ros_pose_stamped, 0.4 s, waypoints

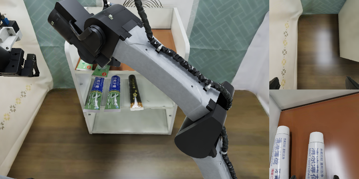R 334 71 351, 83 0 -56, -11 -98 -16, 49. L 274 315 317, 50 2 -86, 0 -100 -2, 93. Camera -141 -17 660, 72 1 -70, 2 -100 0
right_pose: {position: {x: 0.3345, y: 0.0707, z: 0.3514}, orientation: {x: -0.879, y: 0.084, z: -0.468, w: 0.044}}
right_gripper: {position: 0.0489}
left_pose: {position: {x: 0.2737, y: 0.3154, z: 0.3166}, orientation: {x: -0.965, y: 0.000, z: -0.260, w: 0.009}}
left_gripper: {position: 0.0932}

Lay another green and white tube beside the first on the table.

right_pose: {position: {x: 0.3402, y: 0.0735, z: 0.3411}, orientation: {x: -0.888, y: 0.075, z: -0.450, w: 0.051}}
right_gripper: {position: 0.0502}
left_pose: {position: {x: 0.2737, y: 0.3154, z: 0.3167}, orientation: {x: -0.965, y: 0.000, z: -0.261, w: 0.009}}
